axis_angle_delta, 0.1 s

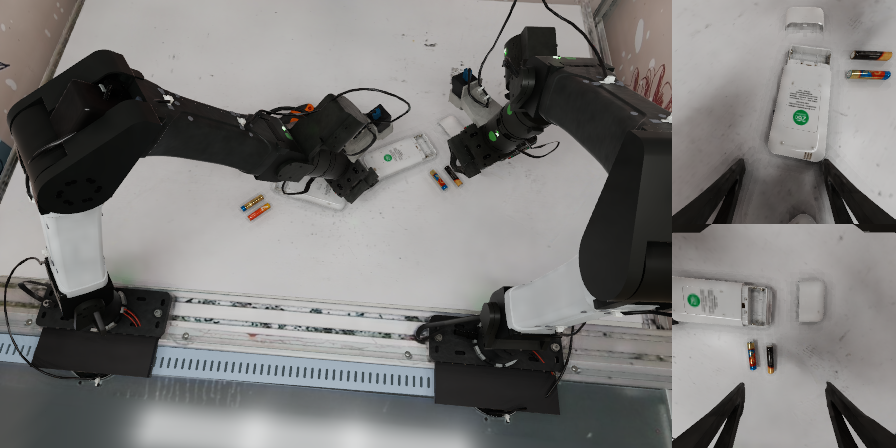R 299 -271 70, 20 13 -97, 56 -83 1, 80. L 293 -79 14, 40 -48 -78, -77 -63 -1, 77. Camera -112 -70 700, 39 3 -92, 8 -100 0

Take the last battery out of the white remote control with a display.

right position: -0.2 0.1 -0.1; rotation: 0.12 0.63 0.77 0.5; gripper: 8.0
left position: -1.4 0.3 5.9; rotation: -0.76 -0.49 -0.42 5.9; gripper: 7.8
